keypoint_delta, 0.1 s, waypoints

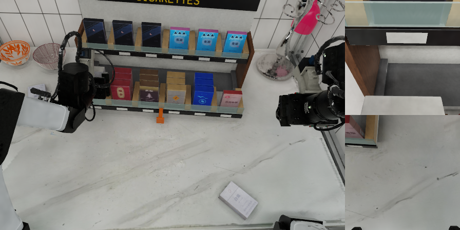R 317 521 399, -1 87 50, 100 -1 3, 70. L -207 620 602, 4 35 94, 100 0 -4, 69. Camera 742, 4 80 59, 100 -5 0

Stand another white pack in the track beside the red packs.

R500499500496500500505500500 L498473488489515500480513488
